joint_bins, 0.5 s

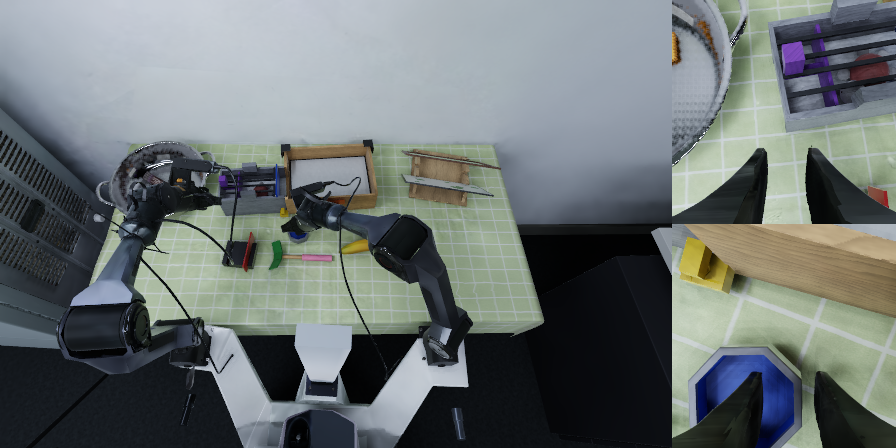R joints 50 121 -82 -15 39 40, 326 39 30, 30 12 -95, 36 -93 -1, 26. L joints 4 73 -49 -14 38 18, 327 288 183, 56 -7 -83, -12 -99 0, 20. Camera -142 -29 938, 46 -2 -89, 0 -100 2

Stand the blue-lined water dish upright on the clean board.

128 128 128 128 128 128 66 128 128 128 128 128 128 51
